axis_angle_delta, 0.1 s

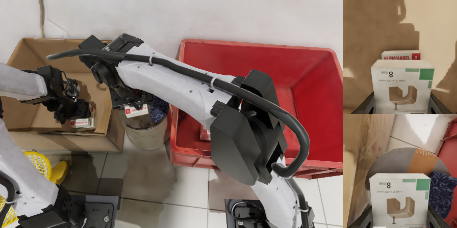R 319 124 240, 24 5 -97, 26 -97 2, 65. L 341 370 72, 16 2 -99, 14 -99 0, 65. Camera 46 6 730, 43 1 -90, 3 -100 0

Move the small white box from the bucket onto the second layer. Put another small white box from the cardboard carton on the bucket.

right position: 0.8 -2.3 7.6; rotation: 0.61 -0.57 -0.56 4.2; gripper: 5.4
left position: 0.8 0.1 6.0; rotation: 0.25 -0.93 0.27 2.4; gripper: 5.4
